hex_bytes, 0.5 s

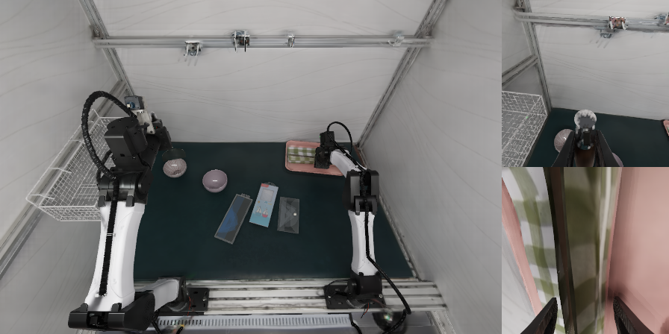R 356 855 745, 7 84 54, -11 55 -83, 53. L -270 402 486, -11 17 98, 99 -3 12, 18. Camera 886, 0 77 63, 100 0 0

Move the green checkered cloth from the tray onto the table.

8008017F9800800800767800800800800800800FFF
